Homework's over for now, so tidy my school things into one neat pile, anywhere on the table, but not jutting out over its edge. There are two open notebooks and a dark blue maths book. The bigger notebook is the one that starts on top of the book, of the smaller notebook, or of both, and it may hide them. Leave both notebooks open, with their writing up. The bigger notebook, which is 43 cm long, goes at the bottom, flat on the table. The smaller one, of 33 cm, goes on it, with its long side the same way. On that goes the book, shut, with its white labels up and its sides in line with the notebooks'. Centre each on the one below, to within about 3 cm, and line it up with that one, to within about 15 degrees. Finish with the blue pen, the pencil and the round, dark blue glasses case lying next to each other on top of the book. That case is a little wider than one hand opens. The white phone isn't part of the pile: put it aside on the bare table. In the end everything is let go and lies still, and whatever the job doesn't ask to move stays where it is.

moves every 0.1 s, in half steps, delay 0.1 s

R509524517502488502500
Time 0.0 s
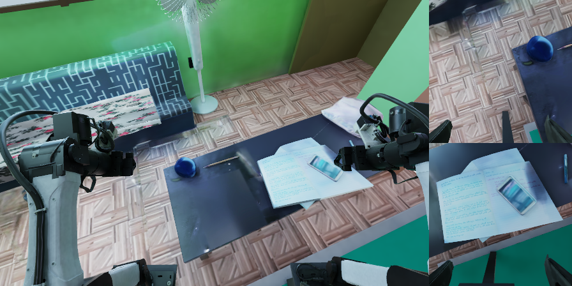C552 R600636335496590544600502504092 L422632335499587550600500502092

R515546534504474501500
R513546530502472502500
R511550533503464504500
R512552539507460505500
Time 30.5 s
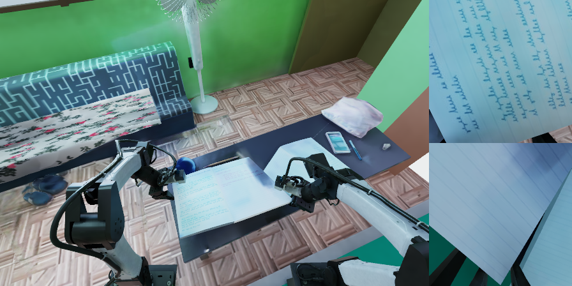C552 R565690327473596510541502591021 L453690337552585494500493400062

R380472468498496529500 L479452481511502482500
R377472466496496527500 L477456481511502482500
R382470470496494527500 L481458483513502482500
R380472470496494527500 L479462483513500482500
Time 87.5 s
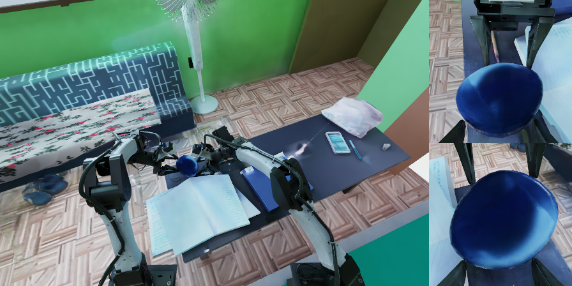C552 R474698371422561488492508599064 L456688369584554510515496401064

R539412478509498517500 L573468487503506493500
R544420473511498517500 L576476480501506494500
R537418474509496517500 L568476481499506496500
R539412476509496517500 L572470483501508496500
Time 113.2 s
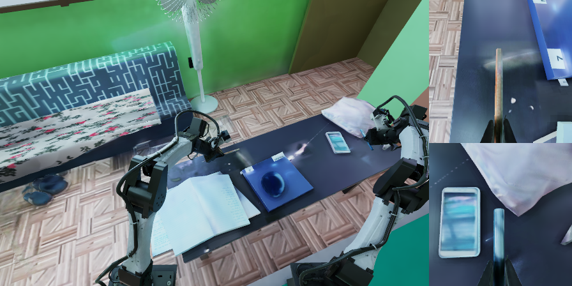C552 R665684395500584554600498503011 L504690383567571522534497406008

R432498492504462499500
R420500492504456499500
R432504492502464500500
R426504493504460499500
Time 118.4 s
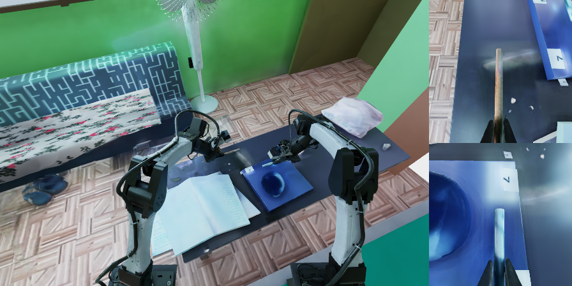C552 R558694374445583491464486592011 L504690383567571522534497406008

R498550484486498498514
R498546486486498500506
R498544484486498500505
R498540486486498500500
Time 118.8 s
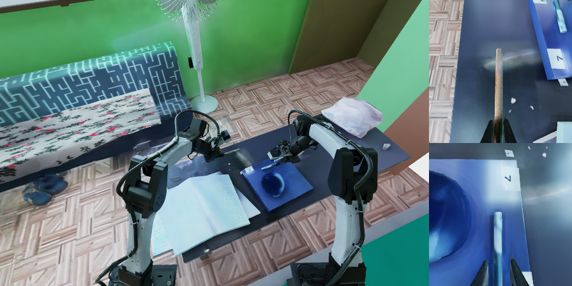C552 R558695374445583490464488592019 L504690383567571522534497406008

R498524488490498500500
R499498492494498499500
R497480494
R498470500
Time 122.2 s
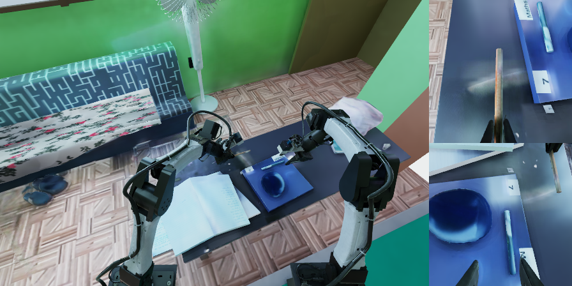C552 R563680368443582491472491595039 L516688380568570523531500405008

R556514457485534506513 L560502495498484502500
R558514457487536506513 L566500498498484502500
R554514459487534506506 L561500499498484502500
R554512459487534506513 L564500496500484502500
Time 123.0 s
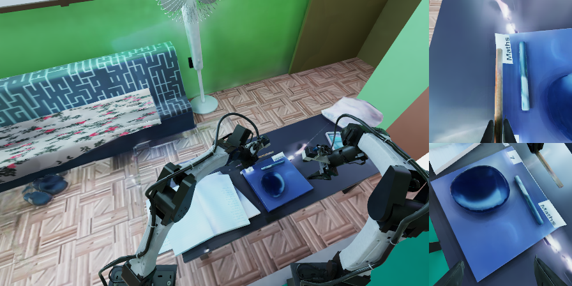C552 R584679355440579507507496600072 L543686375566570529537503407008

R551518460487532508506 L541510502499484504500
R541530465489528508508 L529516502499486504500
R532540471489522508508 L515520506498486502500
R528544469487520508500 L509522509498488502500
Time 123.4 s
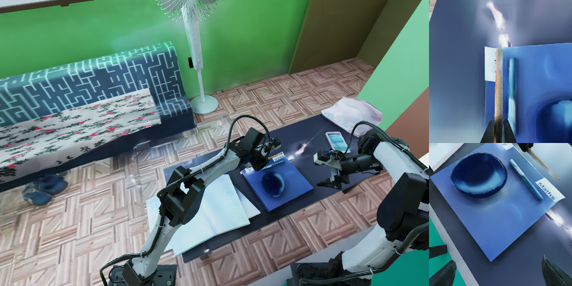C552 R593680350440579515522498598087 L552687374564570531540504408008

R521536477489516506500 L505520507498490502500
R511536482491512505500 L503514508500492502500
R504536487493508505500 L501510508502492500500
R502538488493508505500 L500510510502494500500
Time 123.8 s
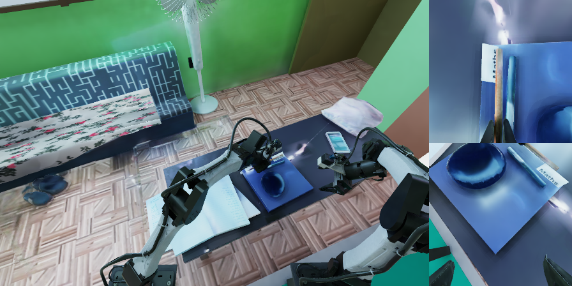C552 R596684348440578517527500596089 L553690374563571532542503409008

R502538488493506505500 L495516507500494502500
R502538488491506505500 L492522503498494502500
R500540488491506505500 L492524503498494502500
R500542486491506505500 L492526501496494503500
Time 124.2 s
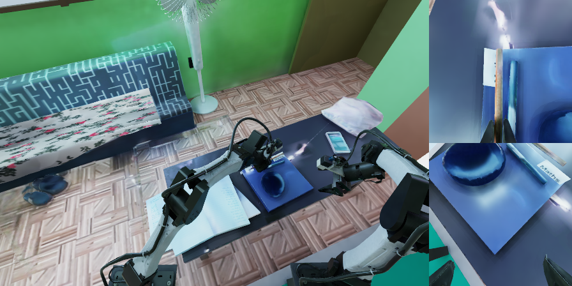C552 R596686348441578518528499596089 L554690375564569533542504410008

R500538484489506508500 L490530500497494505500
R500532486489506508500 L488530500497494505500
R500528488489506506500 L488530498495494505500
R500530488489506506500 L487532496495496507500
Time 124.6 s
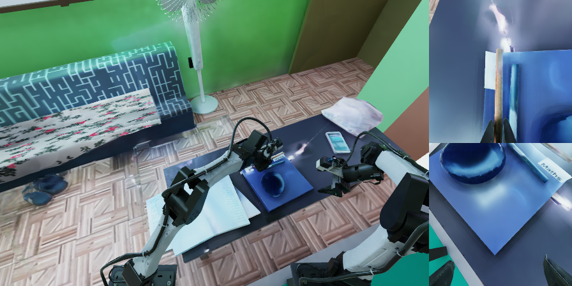C552 R596687348441578518528499596089 L554689375564568534543505410008

R500530488489506506500 L487532496495496507500
R500530488489506506500 L487530496495496507500
R500526488491504505500 L490524498495496505500
R501520492493502505500 L494512499
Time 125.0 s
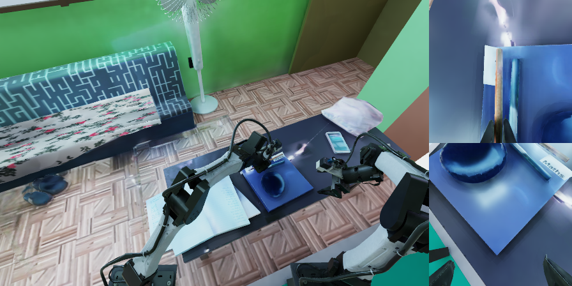C552 R596688347440578518529500596089 L554692375563570534543504410008

R499512496 L498504498
R500504500
hold
hold
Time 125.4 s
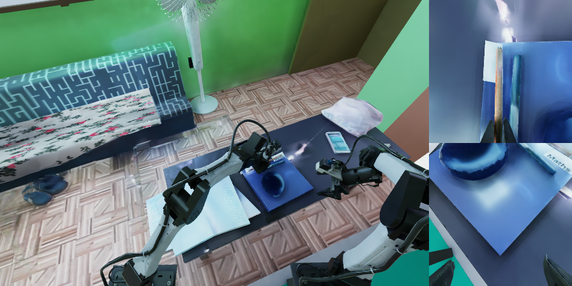C552 R596691347439578516530504595089 L553693375562571533544503410008

hold
L500504502
L503510504
L503514504
L503516504
L503512504
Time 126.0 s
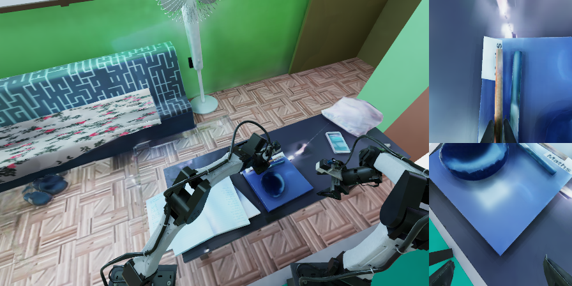C552 R596691347439577516530504595089 L553696374561572533544503410008

L503512504
L503512504
L503514504
L501512504
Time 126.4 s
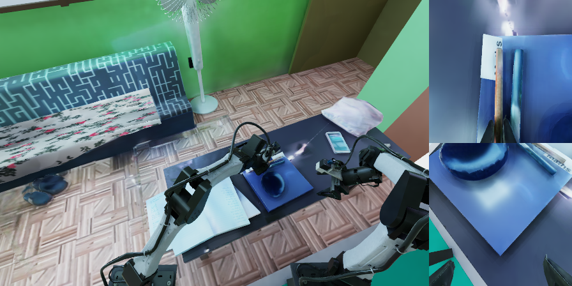C552 R596691347439577516530504595089 L553697375562571533544503410008

L500512502
L500510502500500500514
L500510502
L500506502
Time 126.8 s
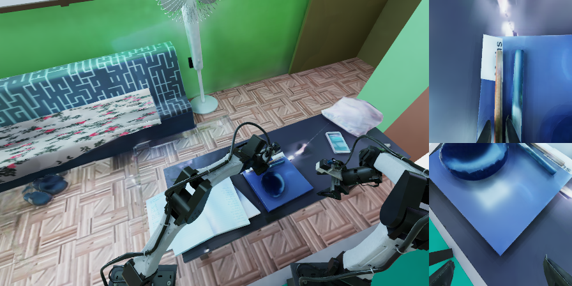C552 R596691347439577516530504595089 L553697375562571533544503410013

L500500502502500500493
L500492500500500500495
L500482500
L500472498
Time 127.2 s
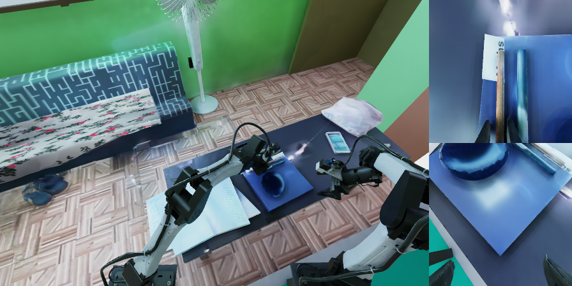C552 R596691347439577516530504595089 L553698375562571534545504411015

L500462500
L502442502
L505424503
L507400507507502493500
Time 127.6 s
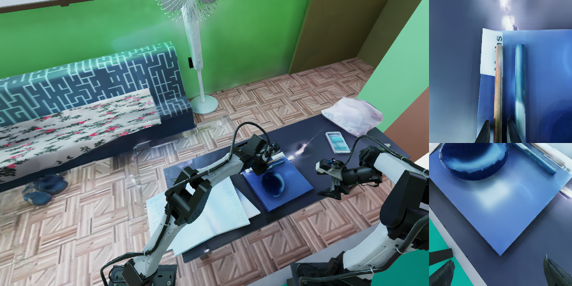C552 R596691347439577516530504595089 L552698374559574531545502411015

L514378514511502490500
L515386516512502488500
L517400518514500486500
L510426511510500488500
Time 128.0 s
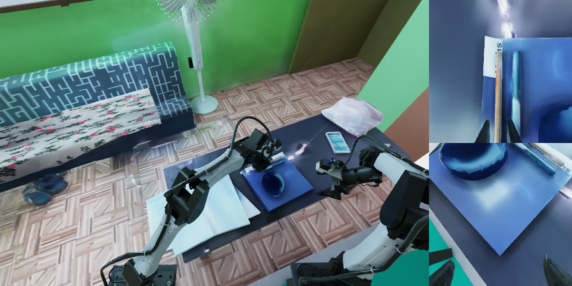C552 R596691347439577516530504595089 L552691374558575531545502411015

L510430511511500490500
L509430509511502490500
L510430511511502490500
L509434509509500491500
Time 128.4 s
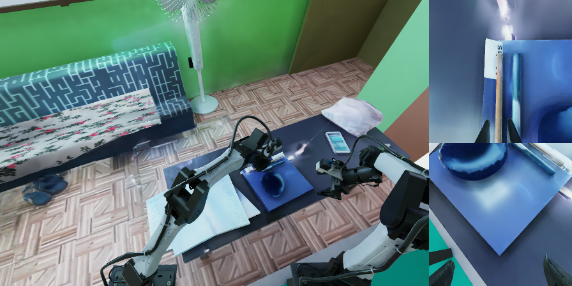C552 R596691347439577516530504595089 L552690374559575531545502411015

L507444505509500491500
L502456502505500493500
L500472502
L500492500
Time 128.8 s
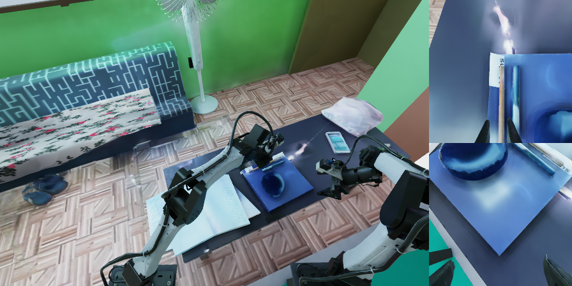C552 R596691347439577516530504595089 L553683375561571534545504411015

L500504500
L500506500
L500506500
L500506500
L500506500
L500506500
L500506500
L500506500
L500506500
L500506500
L500506500
L500506500
L500506500
L500506500
R496476501500502500500 L471510492497516507514
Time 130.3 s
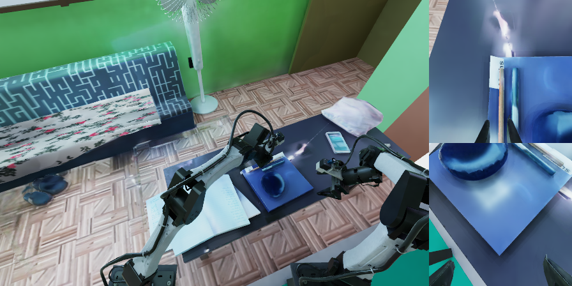C552 R596691347439577516530504595089 L553682375562571534545504411015

R494450501500504500500 L443514482496530511514
R494450501 L447510482497530509506
R486456504504510497500 L431504482499534508515
R479462505504516497500 L425496473500542510515
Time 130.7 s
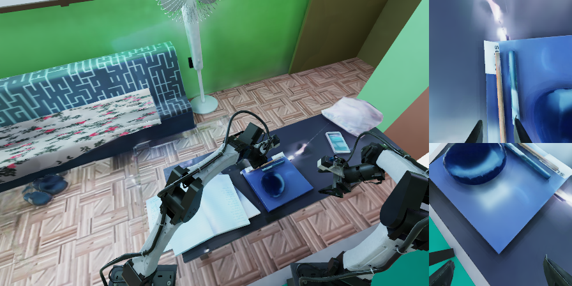C552 R597687347439577516531505595089 L547686373562575524536501407033

R478470501500516500500 L443492472499536508507
R472508492494514503500 L441492475501540506516
R472546488493512505500 L432500468499546506516
R471546482491508505500 L445496474503540504507
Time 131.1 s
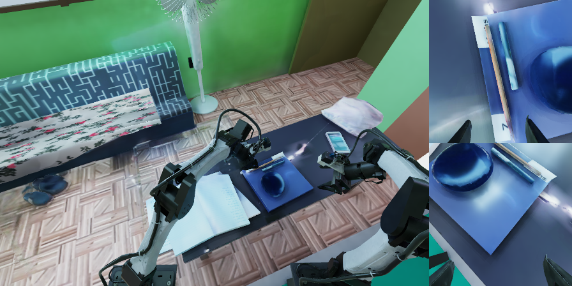C552 R597685350442578524538499593089 L537687369559580510520498402056

R473540480491506505500 L453500483506536501513
R476538486493506505500 L460508476504534501513
R475542484493506505500 L461516472501532504506
R475534482491504505500 L468514477500526502500
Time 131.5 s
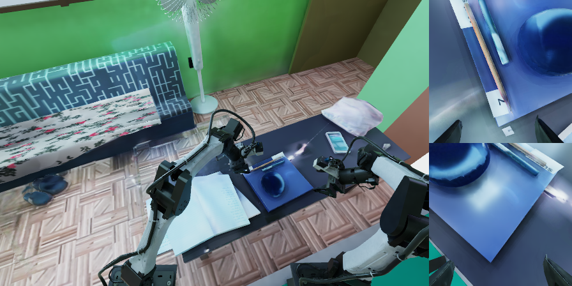C552 R596691350443578526540499591089 L530689367559581501505498400071

R475528482491502505500 L481518485500518500500
R478526485491502505500 L492524485500512500500
R477526483491500505500 L493530483498508500500
R477526481491500505500 L496534484496506503500
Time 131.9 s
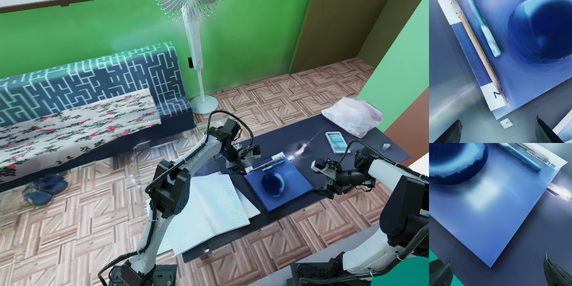C552 R595694350443578527542499591089 L527690365558581497496499400072

R477526483491500505500 L495530483496504503500
R477526483491500505500 L498532484
R479526483491502505500 L496536484494504503500
R479522481491500505500 L496532484494504503500
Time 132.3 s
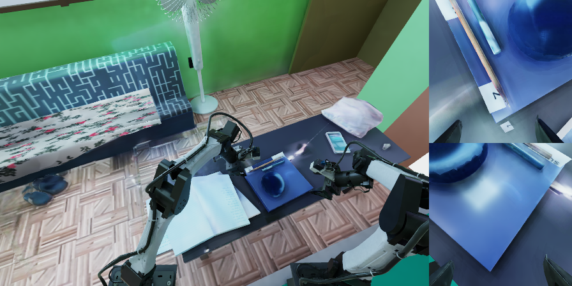C552 R595696351443578527542499591089 L527693365558581497496500400072

R479518481491500505500 L496528486
R479516481491500505500 L496528486
R479514483491500505500 L496528484494502503500
R479514483491500505500 L496528484494502503500
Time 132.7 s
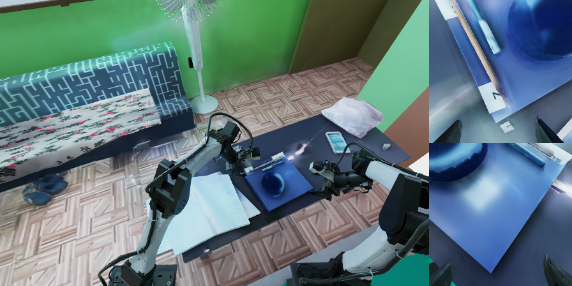C552 R594697350443578527542500591089 L527693365558581497496500400072

R479514483493500505500 L494528485494502503500
R484510486492500503500 L496520486
R491504491 L499512492
R497500496 L501506496
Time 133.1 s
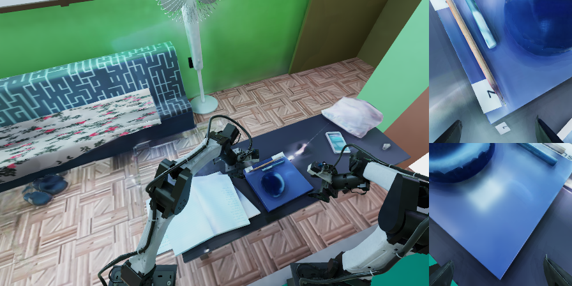C552 R592699348442578524542503591089 L526696364557582495496498400072

L501504496
hold
hold
hold
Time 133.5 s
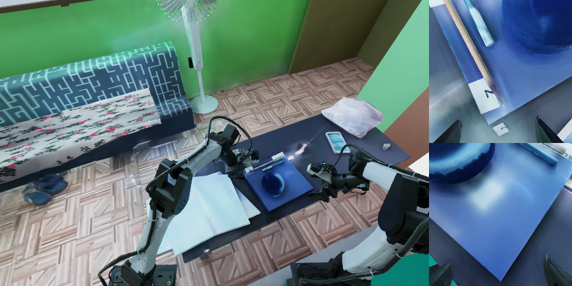C552 R592699348442578524542504591089 L526697364557582495495497400072

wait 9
R498510500502496500500 L500506502
R498518500502490500500 L500514500
R496526501500486500500 L500520500
R497526505502484500500 L500522498
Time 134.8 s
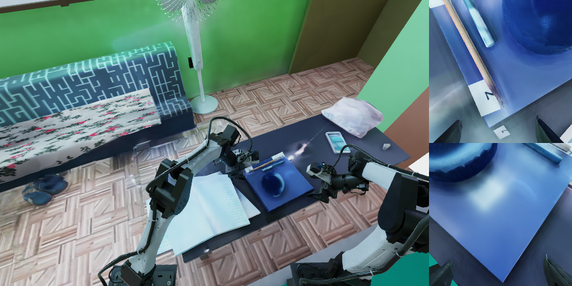C552 R592700348442578523542504591089 L527697364558582495495498400072

R499518508504486499500 L500520498
R500512512508486499500 L500524498
R500508516508486497500 L499526496
R501508518510486497500 L500526498
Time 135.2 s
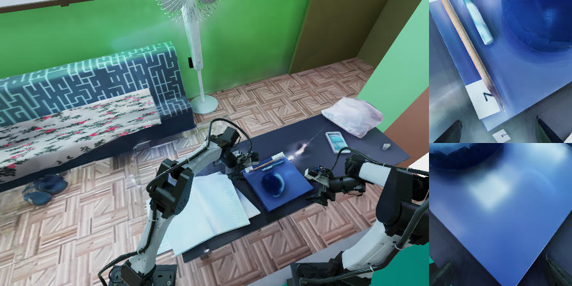C552 R591705346439578517536507593089 L527699364558581496495499400072

R501504520508488497500 L497526496
R502502516506490497500 L498522498
R502502514504494497500 L497520496
R502502514504496497500 L497520496
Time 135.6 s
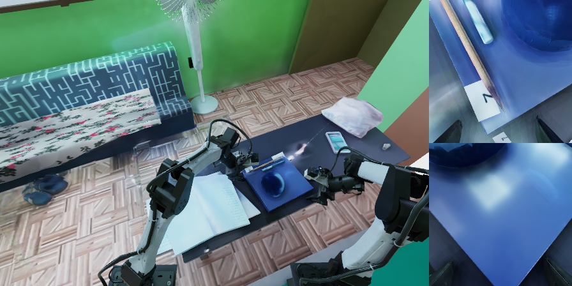C552 R591705347439577516532505595089 L527700364558581496495499400072

R502502514504496497500 L497520496
R502502512504496497500 L498518498
R503502510 L498516498
R505502507 L498516498
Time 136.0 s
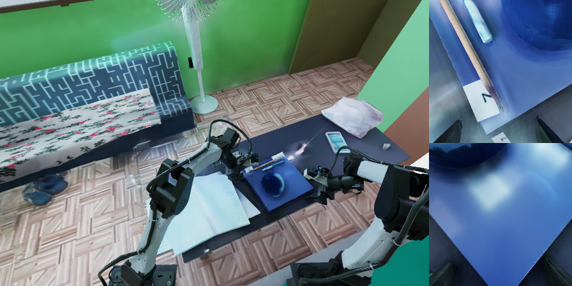C552 R590705348438577516531505595089 L527701364558581496495499400072

R503502506 L500514498
R503502504 L500508500
R502500502
hold
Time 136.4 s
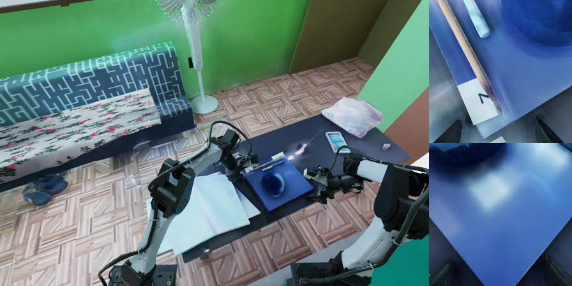C552 R590706348438577516530504595089 L527703363557582495495497400072

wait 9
L500496502
hold
L500496502
hold
hold
R502490502500500500489 L500496502500502500489
R502478502500500500489 L500494502502502500489
R501486506502500500484 L503494504502502498484
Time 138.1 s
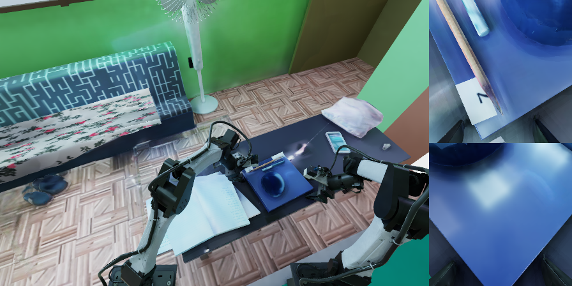C552 R591706348440578516530504595081 L526703363557582494495497400064

R500496510504500501489 L500494502502502498489
R493494509505500505494 L508492499502502498494
R487492510505500507500 L515492494501504496500
R483490509505500509500 L519490491499504494500
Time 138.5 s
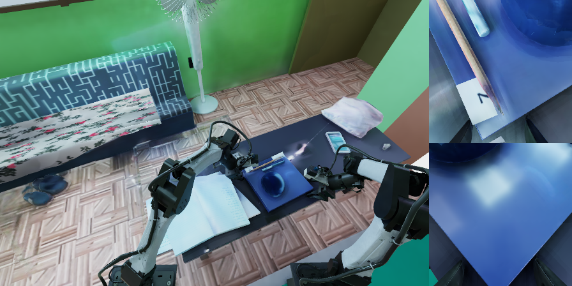C552 R592706348441579515530504595068 L527703363557582494495497400050

R481490509506500511500 L521490489499504494500
R479488507504500512500 L523490488499504494500
R477486508504500514500 L526490486499504494500
R475486506504500514500 L528490484499506492500
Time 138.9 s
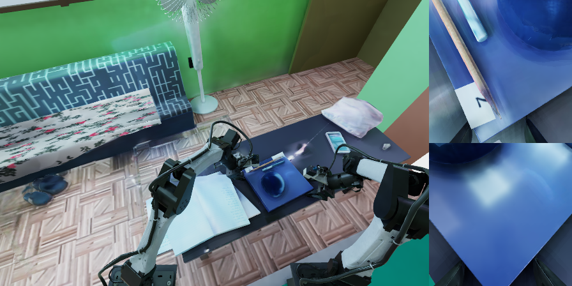C552 R591706349441579515529503596068 L527702363558582494494497400050

R479486507504502514500 L528490484497506492500
R483488505504502512500 L526492482497506494500
R484488504502502512500 L524492482497506494500
R484488502502502512500 L520494483497504494500
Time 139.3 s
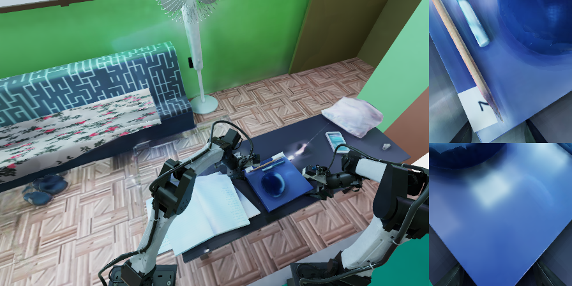C552 R590705349440579515528503596068 L528702363558581494494498400050

R484488504502502512500 L520494483497504494500
R484488504502502512500 L520494483497504494500
R484488504502502512500 L520494483497506494500
R484490504502502512500 L520494483497506494500
R486490504504502512500 L518494483497506494500
R468482503505500519500 L539486466494510489500
R450474502506498525500 L563476448491516481500
R454474501506498525491 L557476449491516481491
R458474500506498525491 L553476451491516481491
R457478496504498526488 L551476452491516481488
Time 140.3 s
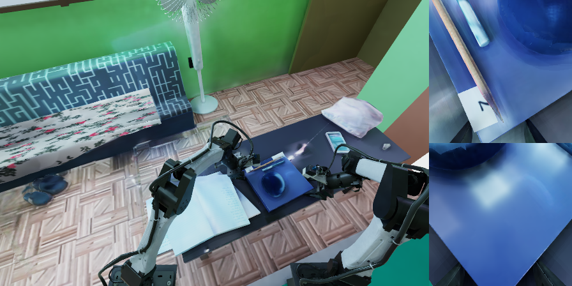C552 R590705350440578516529503596065 L528702363558581495494498400047

R456480491504496526491 L555474447491518479492
R452476491506494525493 L553468449491518479494
R448472494506494525495 L553462447491518479495
R445462494508492525500 L551448448490518477495
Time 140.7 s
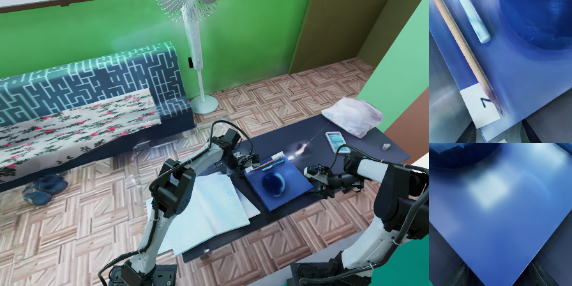C552 R591705350440578517531503595059 L528702363558582495494498400042

R441454495510492527500 L551436448492518475495
R437444498512492528506 L547424448492518473505
R431434500515492530500 L544412447492518471500
R429432501515492530500 L542408447493518471500
R429430501515490530500 L541402453495518468500
R427430501515490530500 L541396453495518468500
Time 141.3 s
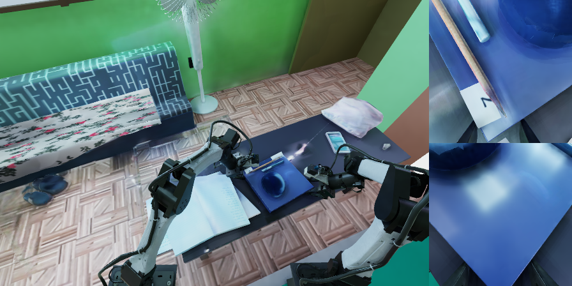C552 R591704349440578517531503595058 L527702362557582493494496400040

R425430501515490530500 L542388455497518468500
R426428503517490530500 L540382459499516466500
R425428501515492530500 L543376461503516465500
R422426496513492530506 L541370461502516463500
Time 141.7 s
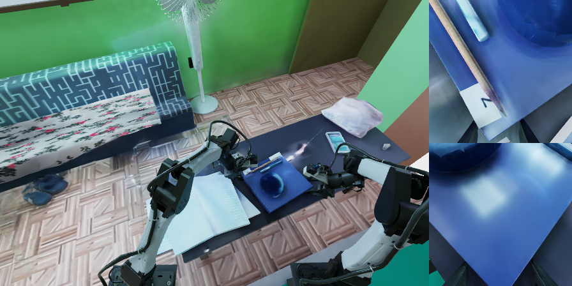C552 R589702349440578516531504595057 L525702361556583490494492400039

R418426492513490530500 L534370460502516463500
R415428489511490531500 L532370459500516464506
R413432485509490531500 L532372459500516464500
R412432483509490531500 L530372459500516464500
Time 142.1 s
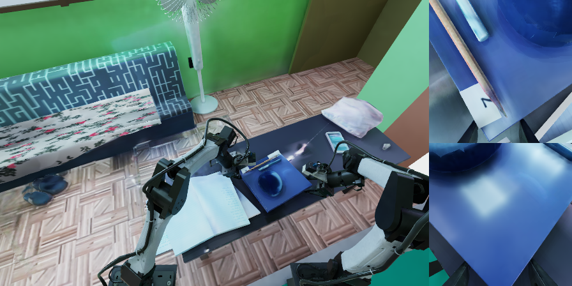C552 R586697348439578517531503595057 L522697360556583491493493400039

R414432483509490531500 L530372459502516463500
R414432483509488531500 L528372459502516463500
R412432483509488531500 L528372461502514461500
R421438486508488529500 L535380462502514461500
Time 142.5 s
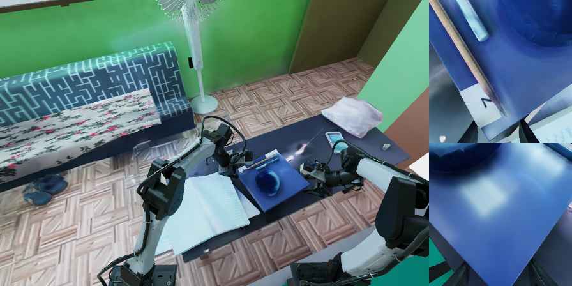C552 R583694347439577517532504595057 L518693359555583490493492401039

R427446487508488529500 L543388463502514461500
R433452488508488529500 L549396464502516461500
R436454490510488529500 L551400462500516464500
R436454490510488529500 L551400462500516464500
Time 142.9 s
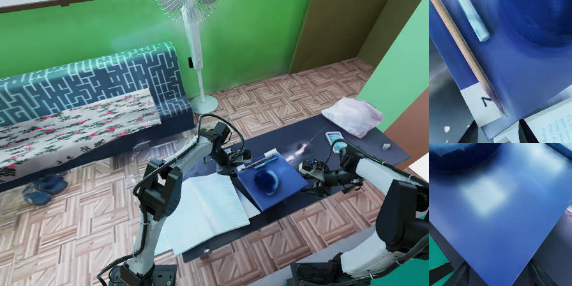C552 R581692346439577517532505595057 L517691359556583491494493400038

R436454490510488529500 L551400464502516463500
R438452491510488529500 L553400466502516461500
R438452491512488528500 L553400464502516461500
R434452492512488528505 L547402460500516464500
R430450491514488526500 L540404455499516464500
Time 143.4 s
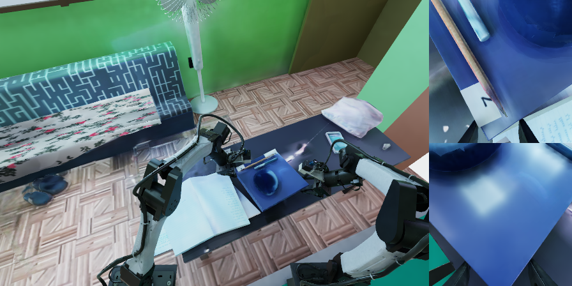C552 R581692346439577516532505595057 L517691359555583490493493400038

R419450488514488526500 L527402451500516464500
R411448485516486526500 L519400451500516464500
R404448482516488524500 L511398452502516463500
R402448479516488524500 L505400451502516461500
